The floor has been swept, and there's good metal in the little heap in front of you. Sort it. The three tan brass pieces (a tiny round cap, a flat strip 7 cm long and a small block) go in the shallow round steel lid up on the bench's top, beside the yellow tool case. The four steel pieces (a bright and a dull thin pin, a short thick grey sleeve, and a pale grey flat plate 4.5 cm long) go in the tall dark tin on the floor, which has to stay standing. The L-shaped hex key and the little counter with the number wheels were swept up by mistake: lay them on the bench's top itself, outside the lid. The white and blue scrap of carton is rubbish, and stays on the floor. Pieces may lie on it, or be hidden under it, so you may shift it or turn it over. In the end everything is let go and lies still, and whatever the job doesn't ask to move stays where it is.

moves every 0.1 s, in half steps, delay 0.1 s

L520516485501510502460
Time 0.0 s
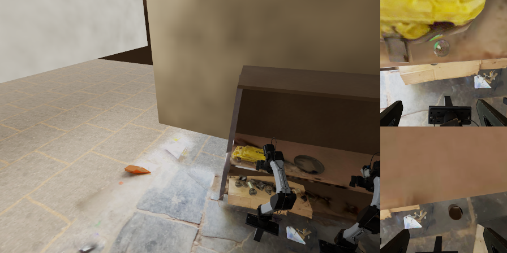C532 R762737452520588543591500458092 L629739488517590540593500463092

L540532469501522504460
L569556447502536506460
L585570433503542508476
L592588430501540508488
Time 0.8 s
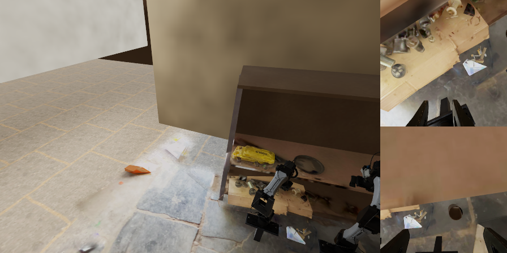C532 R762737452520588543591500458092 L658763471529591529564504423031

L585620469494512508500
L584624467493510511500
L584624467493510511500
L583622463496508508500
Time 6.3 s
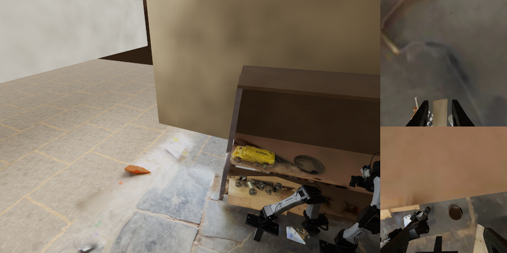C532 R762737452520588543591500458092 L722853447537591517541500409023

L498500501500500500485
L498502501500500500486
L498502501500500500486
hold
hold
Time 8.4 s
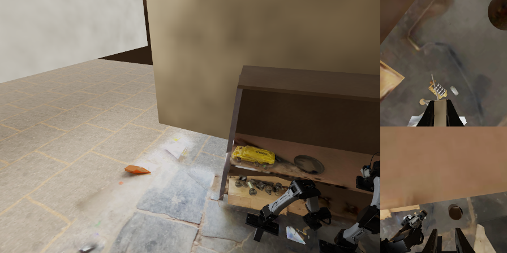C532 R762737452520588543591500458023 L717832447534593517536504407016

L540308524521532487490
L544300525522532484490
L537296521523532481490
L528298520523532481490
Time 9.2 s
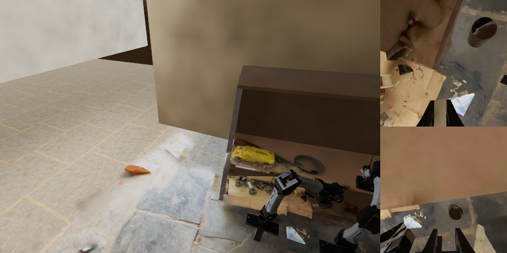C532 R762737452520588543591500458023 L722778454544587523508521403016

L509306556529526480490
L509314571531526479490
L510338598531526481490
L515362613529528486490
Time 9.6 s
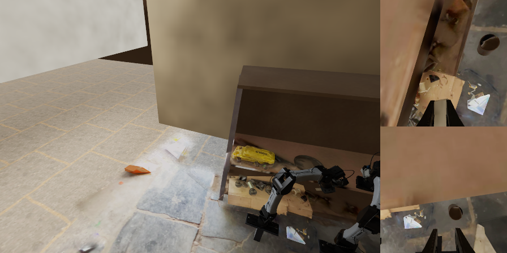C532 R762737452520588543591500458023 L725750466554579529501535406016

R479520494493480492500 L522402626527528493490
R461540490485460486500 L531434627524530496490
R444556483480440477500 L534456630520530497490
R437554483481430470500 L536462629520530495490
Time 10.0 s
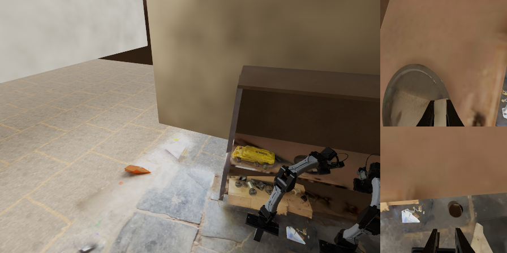C532 R758743451516591539595497468023 L728735492559571538497548412016

R435556482481424469500 L535480615518530496490
R437558483481422469500 L534496598515528495490
R440564485480422471500 L528516556509524495490
R442568486480420471500 L523524524506520494490
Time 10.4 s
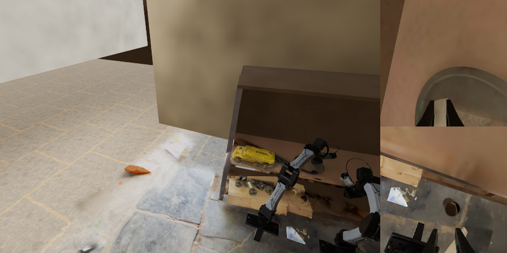C532 R746755449512593534598485509023 L732736516562568539491556418016

R444572490480420473500 L514524493502516495490
R445576493481420475500 L504530480497512499490
R446580495481420477500 L497502478497510497490
R444582498480420479500 L494482477498508494490
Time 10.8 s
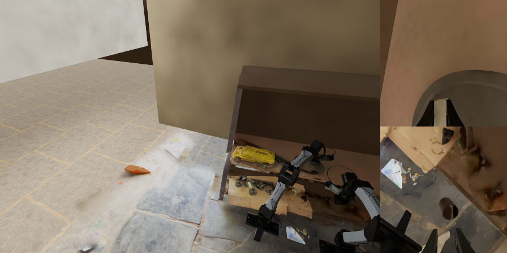C532 R735769448508596527583479551023 L735744520564567538487558420016

R445586500481420481500 L494482477496506495490
R444592502480420484500 L494482477496506495490
R443602500478418486500 L495482479496506495490
R441606499478418486500 L495482479496504495490
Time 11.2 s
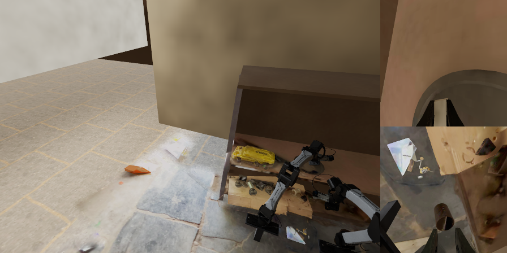C532 R725784449505598520553480583023 L735744519564567538486559420016

R439604495479416488500 L495482479496504495490
R439604493480416490500 L495482479496504495490
R438602492482416491500 L495482479496504495490
R437602490482416491500 L495482479496504495490
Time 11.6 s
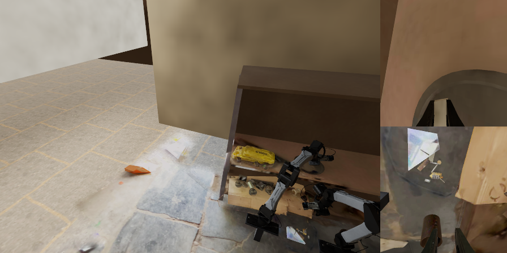C532 R714802449503599512512488599023 L735744519564567538486559420016

R435600484483414493500 L495482480496504495490
R436598480484414495500 L497482484496504495490
R435598478485414499500 L498484488
R433600476485412501500 L497486491
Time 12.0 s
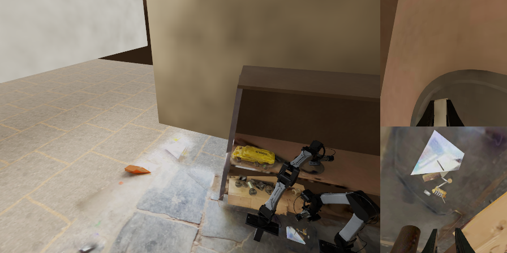C532 R703820449503600506468495595023 L735743518566566536485558420016

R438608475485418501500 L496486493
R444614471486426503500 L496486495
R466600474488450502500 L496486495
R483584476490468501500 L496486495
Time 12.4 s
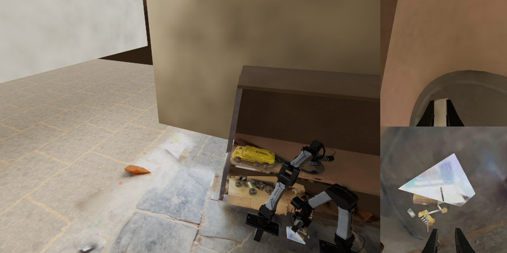C532 R694838447501600502434499575023 L735743517566567535485557420016

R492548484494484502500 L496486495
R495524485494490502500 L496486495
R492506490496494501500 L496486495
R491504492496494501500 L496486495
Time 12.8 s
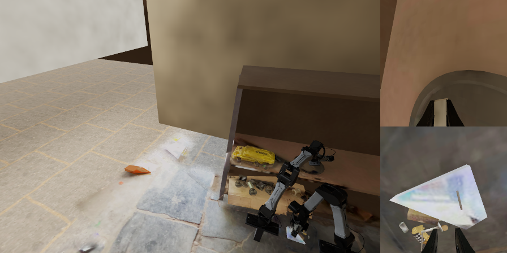C532 R693846446502600500428501569023 L735743517566567535484557420016

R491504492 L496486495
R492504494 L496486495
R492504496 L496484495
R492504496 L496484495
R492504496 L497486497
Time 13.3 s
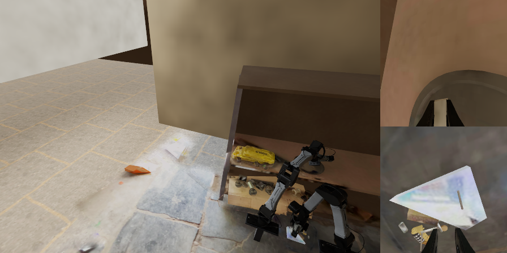C532 R693846446502600500427501569023 L735743517566567535485557419016

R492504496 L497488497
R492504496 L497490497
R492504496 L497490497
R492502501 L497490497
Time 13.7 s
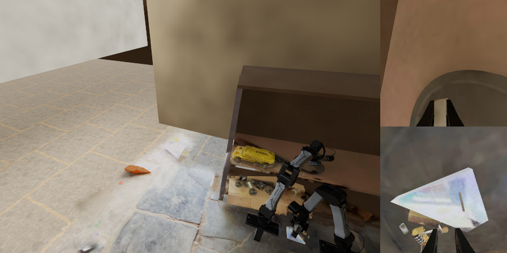C532 R693846445502600499427502568023 L735743517566566535485557419016

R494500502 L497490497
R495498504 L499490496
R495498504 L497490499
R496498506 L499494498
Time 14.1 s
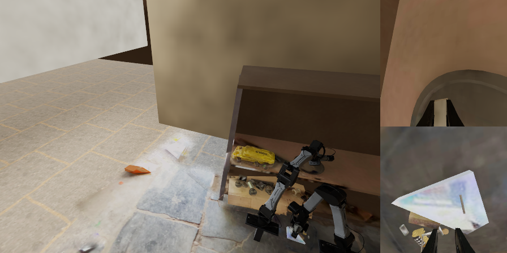C532 R693846445501600499426502568023 L735742517566566535485557419016

R496498506 L500494500
R496498506 L500494500
R496498506 L500494500
R496498506 L500494500
R496498506 L500494500
R496498506 L500494500
R496498506 L500494500
R496498506 L500494500
R491500503503498501500 L500494500501500497514
R484502503503494501500 L500494500501500497514
R485502499501492502500 L500496500500500500511
R485504499500492500500
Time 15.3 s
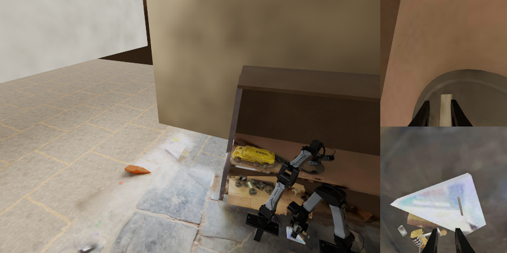C532 R691846444501600499425501566023 L734741516567566535485557419028

R485506499500490500500 L503502503
R487506498500492500500 L505502502
R487506498500490500500 L506500504
R485506499500490500500 L506500504
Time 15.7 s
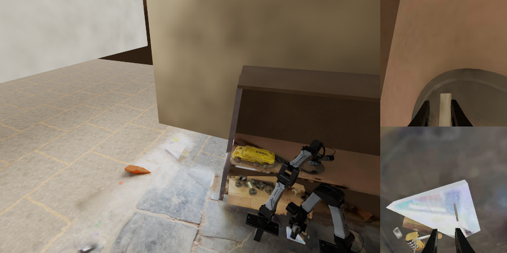C532 R689847444501600499422501562023 L734741516566566535485557419028

R485506499500490500500 L506500504
R487506498500492500500 L506500504
R487508498500490500500 L506500504
R489508498500492500500 L506500504
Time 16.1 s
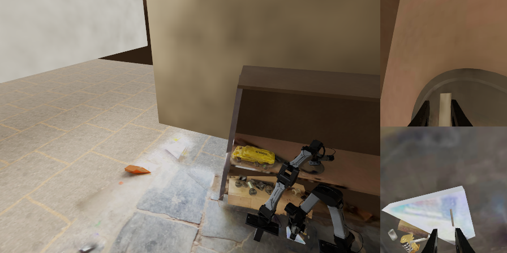C532 R687848443501600499419502558023 L734741516566566535485557419028

R489512499500494500500 L506502504
R490514501503494501500 L506502504
R492514501 L506502504
R497514499 L506504504
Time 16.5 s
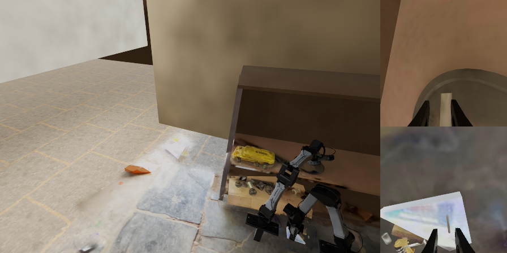C532 R685849443500600499417501555023 L734741516567566535485557419028

R499514498 L506506504
R501514497 L505506502
R500512500 L505506502
R500508500 L505506502
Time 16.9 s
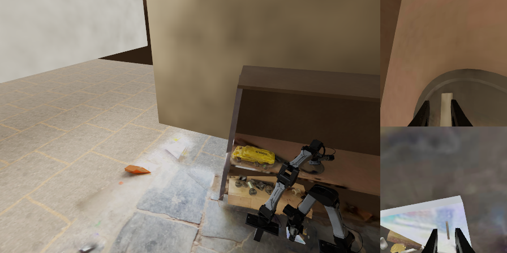C532 R685851443500600499416501555023 L734741516567566535485557419028

R498504501 L504506505
L504506505
L505506502
L505506502
L505506502
L503506503
L503506503
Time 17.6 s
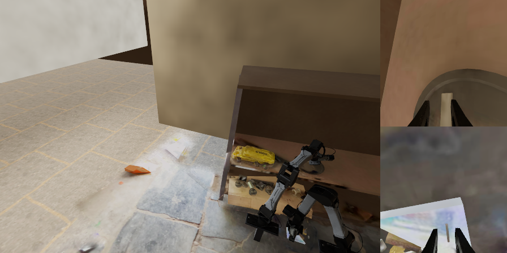C532 R684852443500600499416501554023 L734741516567566535485557419028

L503506503
L503506503
L503506503
L503506503
L505506502
L505506502
L503506503
L503506503
L503506503
L505506502
L503506503
L503506503
L503506503
L503506503
L503506503
L503506503
L503506503
R503500501500500500477 L503506503
R503500501500500500477 L503506503
R502500499499498498494 L503506503
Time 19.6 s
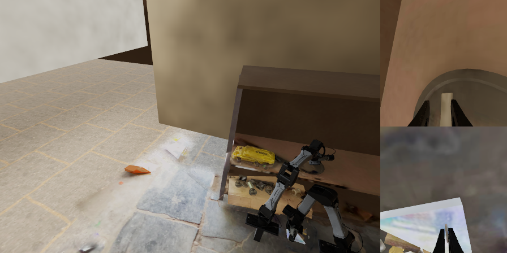C532 R684852443500600499416501554004 L734741516567566535485557419028

L503506503
L503504503
hold
hold
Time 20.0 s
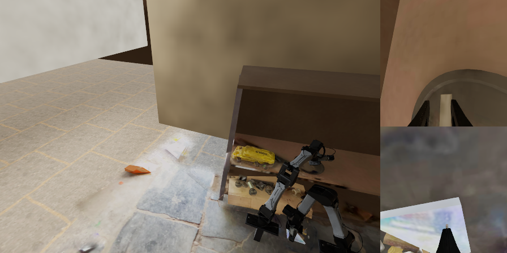C532 R684852443500600500416500554001 L734742517566566535485557419028

hold
hold
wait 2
R502482499 L500500500502500499540
R500462500 L500500500502500499540
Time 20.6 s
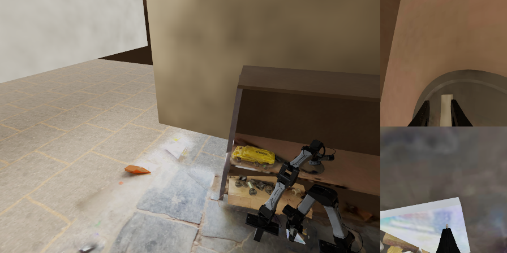C532 R684852443500600499416501554001 L735741517567566535485557419038

R515432501501508502499 L482478491500500500528
R523404511504516507499 L463454479498500501510
R571414510504542507499 L438444437503506508505
R621440501499566504499 L423432399510514509500
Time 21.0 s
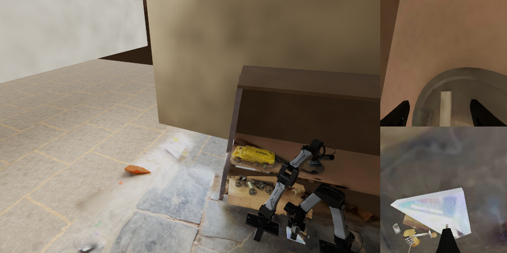C532 R687842443502600497418503557001 L733740515565568534484556418076

R650462482494580502499 L418444359516526516500
R650468476494582502499 L425474335520534523500
R640466476498582501499 L434524330520540533500
R635466475500582500499 L436558342520540540500
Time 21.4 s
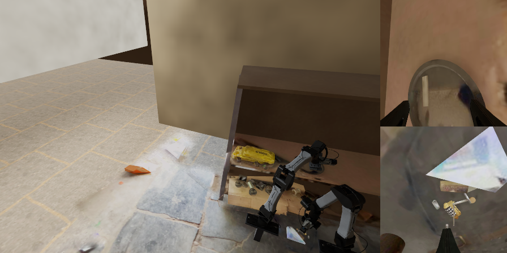C532 R712835442501600494449506586001 L721732494564571529470558424076

R634466471502582499499 L434584358521542542500
R635468469503582497499 L434596368521544542500
R636466466505580496499 L433618392521544542500
R636464466506578494499 L435636410519546544500
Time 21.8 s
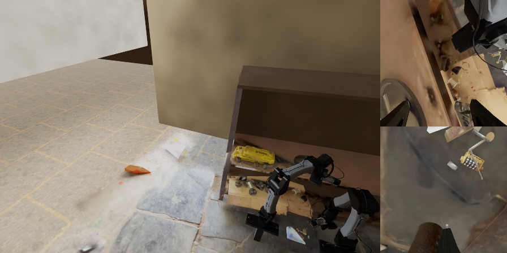C532 R735831438498600493494507600001 L714745469554582519441553439076

R641456473510576492499 L443652437517544543500
R644448483514574491499 L450658454514542540500
R630468483512564492499 L452662470511540539500
R611492485512554492499 L452666476507538538500
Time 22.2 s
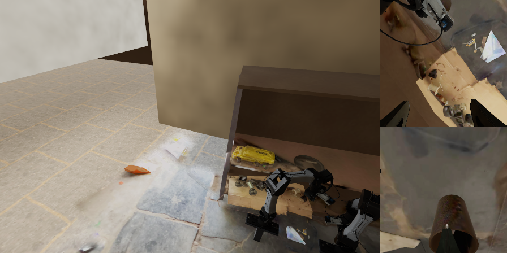C532 R758825432497600496538505592001 L707770458539591513420540456076

R566530488507534496499 L451676481505538540500
R529558492503520501499 L447684480502538542500
R505562496501510502499 L442682480499540540500
R497558491499508504499 L437678477496540539500
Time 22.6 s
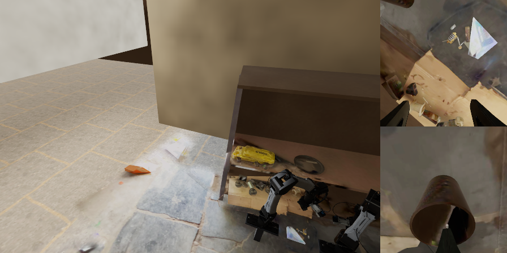C532 R769830432501600499552500585001 L702797457524597510408526470076

R491550486499508504499 L432676475494540538500
R485546482498508507499 L427674472491540537500
R483540481499508504499 L427664472490536533500
R483534482499508504499 L431654473489532529500
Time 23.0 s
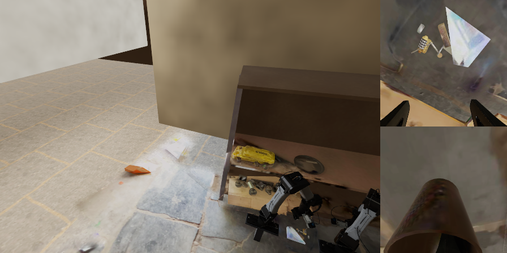C532 R771838432501600500553500585001 L696826455509599505401510486076

R483522481498508507499 L443622475492524520500
R483514482498508507499 L452598478493518515500
R489506485499506504499 L460554482495512510500
R489504487501506504499 L465528484494508508500
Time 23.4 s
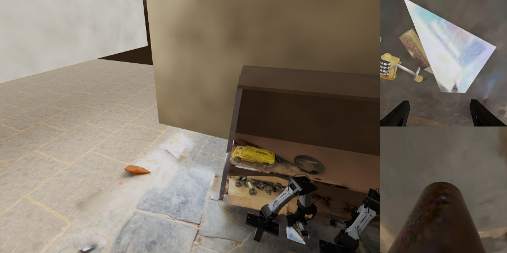C532 R770841432500600499553501585001 L692846453502600502400502495076

R489504487501508504499 L472508486496508506500
R489504487501508504499 L472506486496506508500
R489504487501506504499 L470506487496506508500
R489504487501506504499 L472506486496506508500
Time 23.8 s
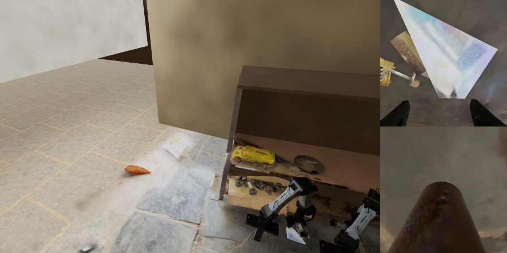C532 R770841432501600499553501585001 L692847453502600502400502497076

R489504487501506504499 L472506486496506506500
R489504487501506504499 L472506486496504506500
R487504487501506504499 L470506487496504508500
R489502491501506504499 L470506487496504508500
R492500496 L470506487498504507500
R496500499 L470506487498504507500
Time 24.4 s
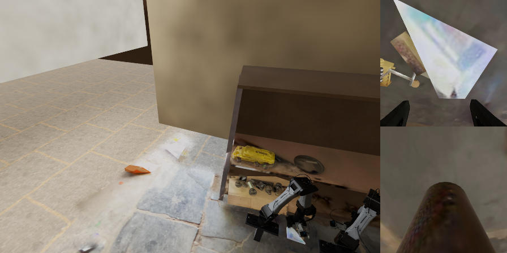C532 R769842430500600499554501584001 L692847453502600502400502497076

R496500499 L471506489496504508500
R496500499 L471506489496504508500
R496500499 L471506489498504507500
R496500499 L472506486498504507500
L470506487496504508500
L471506489496504508500
L471506489498504507500
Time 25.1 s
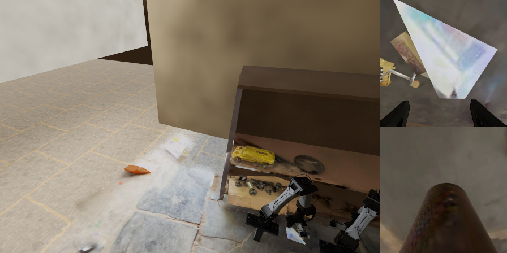C532 R769842430499600499555501583001 L692847453502600502400502497076

L473506488498504507500
L470506487496504508500
L471506489496504508500
L471506489498504507500
L473506488498504507500
L470506487496504508500
R503498501499500498514 L468512488496504508514
R500498500499500498509 L466518486496504508514
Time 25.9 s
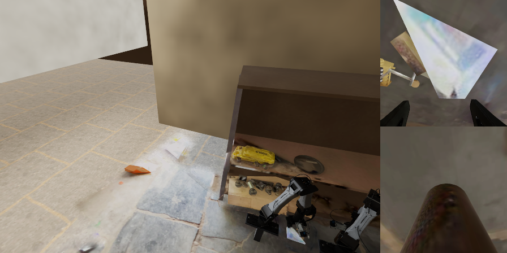C532 R768842430499600499556501583003 L692847453502600502400502497080

R502498499499500498505 L466518486498504507507
L463520485496504508500
R503498501 L463520485496504508500
R503498501 L463520485496504508500
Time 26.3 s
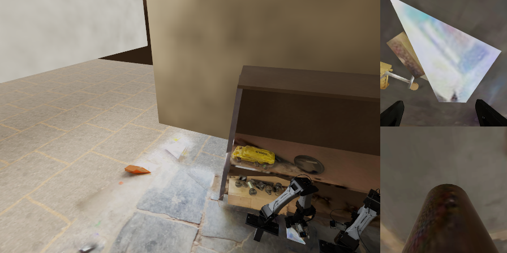C532 R768842430498600499556501583011 L692849453502600502400502497090

R503498501 L463520485496504508500
R503498501 L463522485496504508500
R503498501 L463520485497504510500
L463518485497504510500
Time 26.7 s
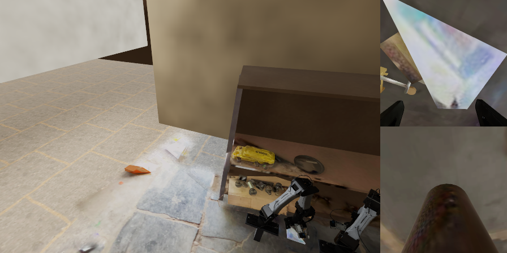C532 R768842430499600499556501583011 L691852453502600502400502497090

L468516486496504508500
L470516487498504507500
L468514488496504508500
R503498501 L468510488496504508500
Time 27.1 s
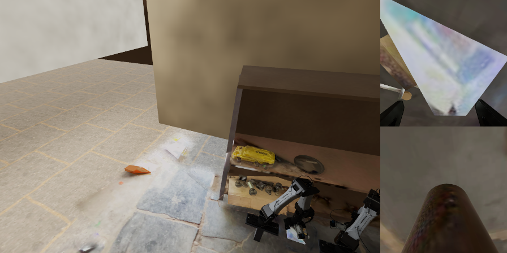C532 R768842430499600499556501583011 L691853453501600501400501497090

L473508488498504505500
R504498499 L474506486498504505500
R504498499 L470506487498504507500
L468506488496504508500
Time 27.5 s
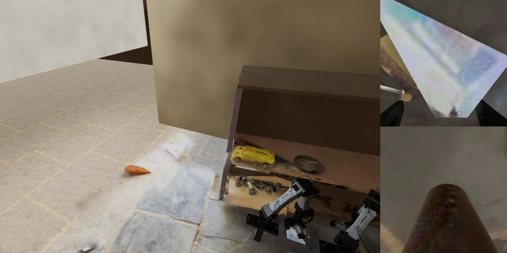C532 R768842430499600499556501583011 L691854453502600502400502497090

L468506488496504508500
L468506488496504508500
L468506486496504508500
L468506486496504508500
L468506486496504508500
L468506486496504508500
L468506486496504508500
L475504489498504507500
L485502493
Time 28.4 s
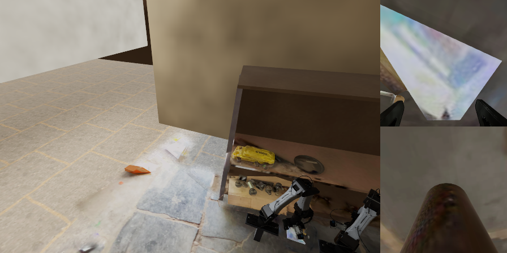C532 R768842430499600500556501583011 L688854452500600501400500497090

L492502494
L494502496
L494502496
L494500496
L494500496
L496500495
L496500495
L494500496
L494500496
L494500496
L494500496
L494500496498502501460
L496500495500502500460
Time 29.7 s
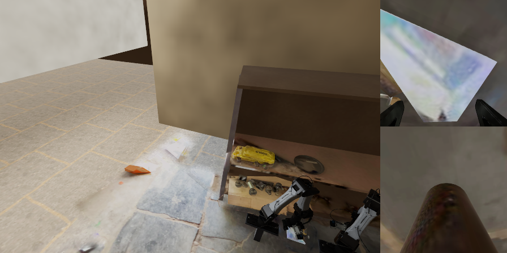C532 R768842430499600500556501583011 L688855452499600501400499498080

L497500497500502500460
L499500498500502500460
L499500498500502500460
L499500498500502500460
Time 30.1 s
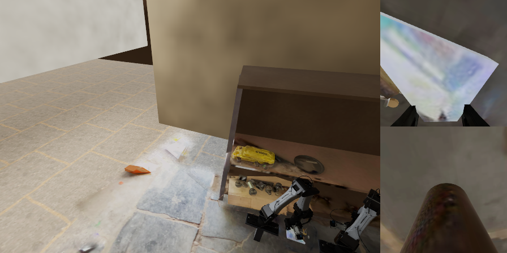C532 R768842430499600500556501583011 L687855452499600500400499498052

L499500498500500500460
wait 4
R501470502 L493486498
R501442502 L487472498
R496406508502508499500 L461468503
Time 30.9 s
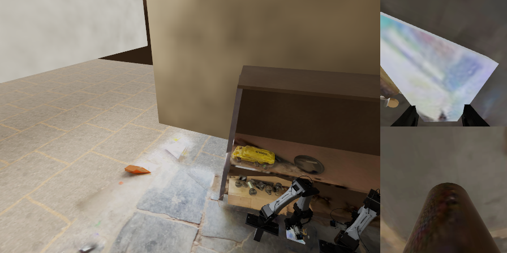C532 R768840429498600498556502583011 L686854452498600500400498498052

R494386515505516496500 L446466508
R474418528507540496500 L439476514
R452456538508562497500 L439484521502500493490
R424496530504580507500 L454496520502500493490
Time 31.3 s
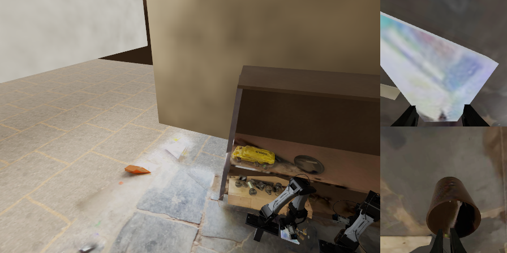C532 R765824431500600500563500578011 L674852451496600500400496499052

R402516517503590514500 L468504517
R396528512501596516500 L491510516502500493490
R400530515501600516500 L496514512
R401532513501602516500 L497512510
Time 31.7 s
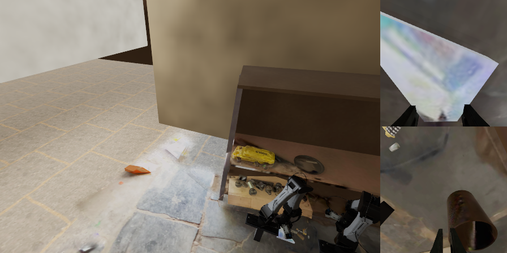C532 R751825434498600501586501550011 L668853452499600500400499500052

R400534509502604518500 L494506508
R400536505501604521500 L499500509
R401536500497604522500 L501500508
R399542496495604523500 L501500508
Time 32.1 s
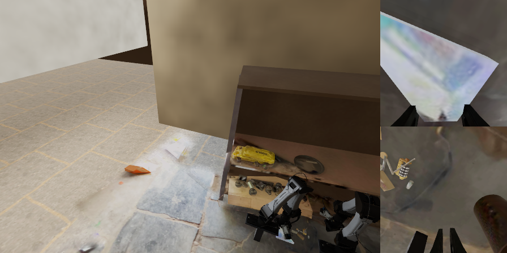C532 R737830437495600506599504509011 L668854452498600500400498501052

R397550491492604526500 L503500509
R402570480486600528500 L503500509
R407584475482594527500 L503500508
R433586470480572522500 L503500508
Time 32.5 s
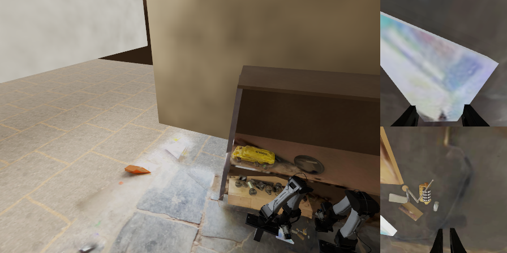C532 R723838441491599514594513468011 L668854452499600500400499501052

R457580466480550515500 L503500508
R478552467482532510500 L503500509
R485528469486518507500 L501500508
R490512482492510507500 L503500508
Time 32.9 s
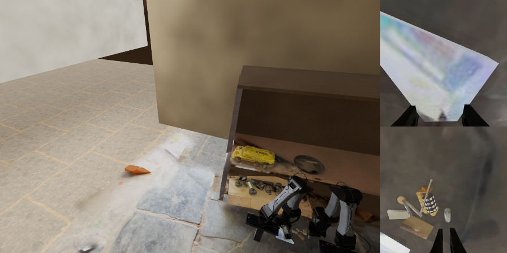C532 R717848439488599511583516447011 L668854452499600500400499500052

R490510484493506504500 L502500506
R492510482493504504500 L502500506
R492510482493502504500 L502500506
R492510482493502504500 L502500506
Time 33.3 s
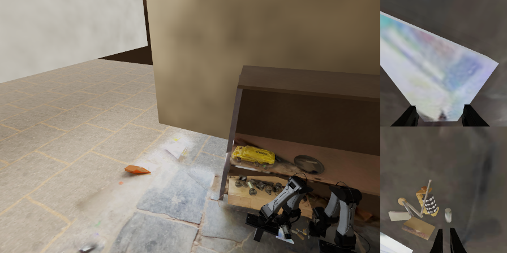C532 R717848440488599511581517444011 L668854452499600500400499500051

R492512482493502504500 L502500506
R492512482493502504500 L502500506
R491512480491500505500 L502500506
R493510479491500503500 L501500504
